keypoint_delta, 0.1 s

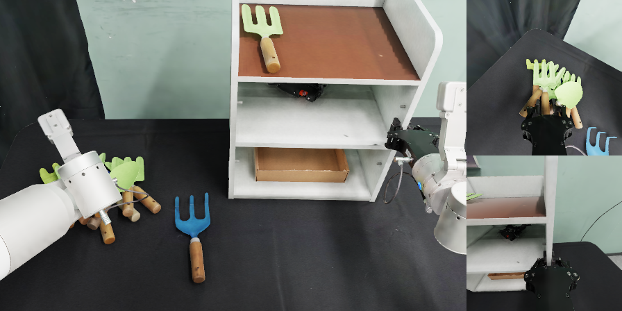R 324 502 567, 1 21 98, 100 0 -1, 11. L -267 659 512, -30 78 54, 81 -9 58, 34. Camera 719, 2 72 69, 100 -3 0

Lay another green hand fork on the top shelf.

R500500500511500500489500500 L499503500504500503497501497
